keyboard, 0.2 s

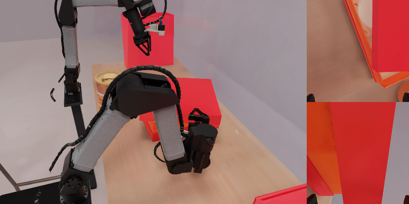R 150 477 616, 8 2 100, 2 -100 2, 92. L -22 352 990, 39 91 -16, -6 -15 -99, 92. Camera 586, 0 54 84, 100 -1 0

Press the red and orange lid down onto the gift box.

R> a2 r7 s11 e1 j1 L> d19 f7 s13 k1 e2
